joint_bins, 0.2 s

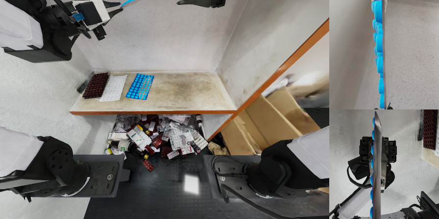R joints 5 98 90 -54 -74 31, 349 -36 680, 4 97 -24, -3 -24 -97, 43. L joints 10 95 42 70 69 65, 387 136 642, 49 -86 10, -8 -17 -98, 5. Camera 1 1 688, 58 1 -81, 0 -100 -1

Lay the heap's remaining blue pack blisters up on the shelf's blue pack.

137 132 144 117 144 127 118 128 128 128 128 128 128 4
